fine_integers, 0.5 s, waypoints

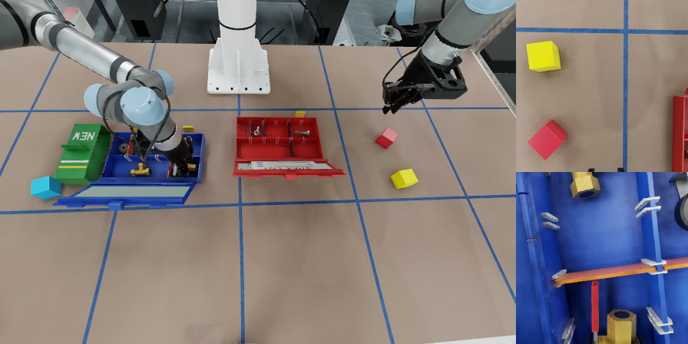R 474 -173 32, 1 10 -100, -99 16 1, 37. L 386 448 218, 0 0 -100, -1 -100 0, 24. Camera 803 7 704, -41 7 -91, 5 100 5
47401,-17305,3163,-19850,23418,1042,3708,38627,44839,21842,31410,-215,57,2414

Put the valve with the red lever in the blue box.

47306,-17215,2255,-19778,23481,1038,4958,38629,44844,21853,31407,-213,61,2350
